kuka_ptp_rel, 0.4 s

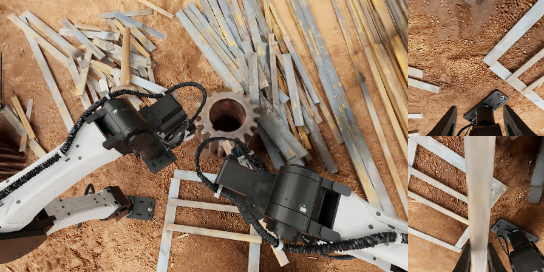R joints 73 79 84 -92 1 42, 68 -90 211, 2 4 -100, 51 -86 -3, 19. L joints -43 77 73 -86 0 7, 152 157 170, -1 0 -100, -77 -64 1, 53. Camera 49 -5 727, 29 9 -95, 12 -99 -6

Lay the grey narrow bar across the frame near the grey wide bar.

R: PTP_REL {A1 21.50, A2 6.60, A3 -6.22, A4 9.79, A5 -0.53, A6 -3.55}
R: GRIP(0.0)
L: GRIP(53.6)
